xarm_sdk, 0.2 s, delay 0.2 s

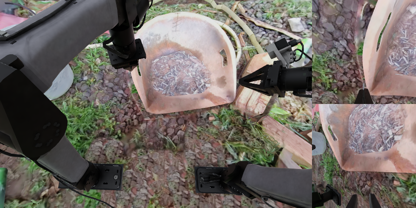R 284 -255 207, 33 65 -69, 0 -73 -69, 17. L 352 105 176, 7 5 -100, 34 -94 -3, 1. Camera 55 4 598, 36 2 -93, 3 -100 -1
right.set_servo_cartesian([283.8, -254.6, 207.4, -134.9, -13.5, -13.5])
right.set_gripper_position(159)
left.set_servo_cartesian([351.6, 104.5, 176.2, -178.6, -5.1, 19.6])
left.set_gripper_position(10)

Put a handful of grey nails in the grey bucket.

right.set_servo_cartesian([283.8, -254.4, 207.3, -134.9, -13.5, -13.4])
right.set_gripper_position(158)
left.set_servo_cartesian([365.8, 246.3, 249.9, -178.0, -17.2, 25.2])
left.set_gripper_position(0)
